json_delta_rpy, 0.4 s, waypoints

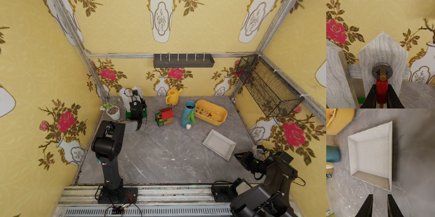R 169 -364 88, 60 26 -75, -52 -59 -62, 20. L 564 242 194, 99 16 -4, 16 -99 0, 13. Camera -59 61 802, 64 0 -77, -1 -100 -1

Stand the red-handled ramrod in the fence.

{"right": {"rotation": {"roll": 0.1, "pitch": -0.1, "yaw": 0.0}, "grip": 0.23}, "left": {"position": {"x": 1.1, "y": 0.0, "z": -4.1}, "rotation": {"roll": 0.0, "pitch": 0.2, "yaw": -0.2}, "grip": 0.00}}
